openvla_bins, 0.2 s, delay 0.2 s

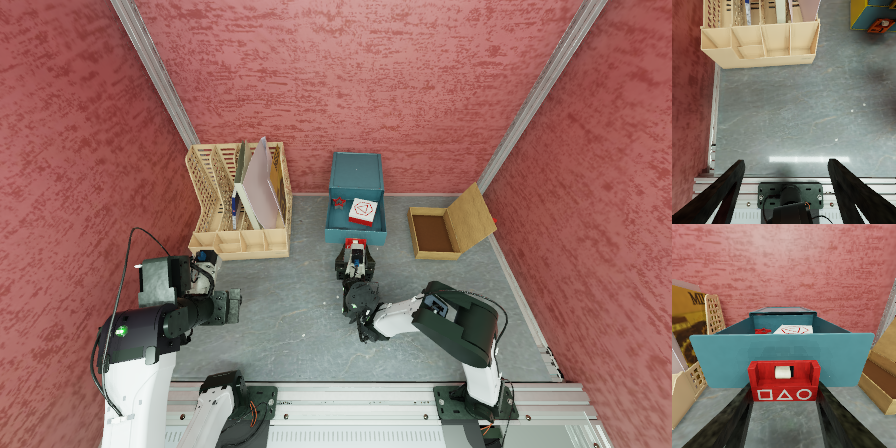R 58 74 751, 6 -83 56, 100 5 -4, 59. L -268 177 579, -1 14 99, 100 0 1, 88. Camera 799, 1 -63 -78

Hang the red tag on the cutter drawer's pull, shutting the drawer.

126 122 135 127 127 125 49 128 128 128 128 128 128 240
